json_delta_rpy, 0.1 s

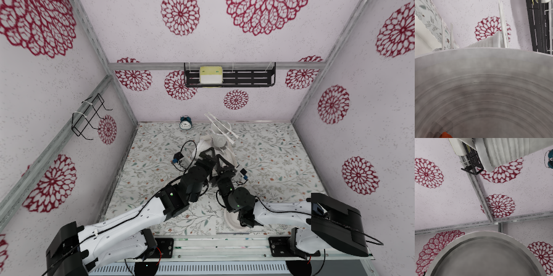R 272 25 253, 93 33 15, 4 31 -95, 73. L 289 58 265, 93 -30 -21, 9 -36 93, 85. Camera -54 60 800, 64 -1 -77, -1 -100 0

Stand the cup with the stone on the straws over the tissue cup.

{"right": {"grip": 0.76}, "left": {"position": {"x": -0.3, "y": 0.3, "z": -1.6}, "rotation": {"roll": 0.1, "pitch": 0.1, "yaw": -0.1}, "grip": 0.88}}
